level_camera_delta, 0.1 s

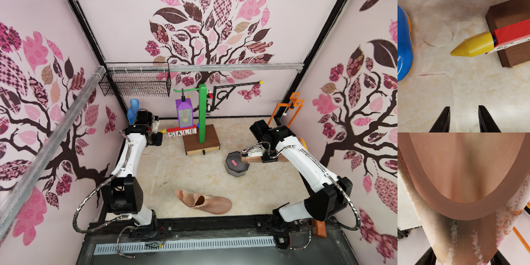R 343 687 426, 33 90 28, -6 -28 96, 55. L -225 693 513, 5 88 47, 99 0 -11, 34. Camera 911, 0 77 64, 100 0 0

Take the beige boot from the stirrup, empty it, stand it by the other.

R488477519505477469460 L500500500500500500501
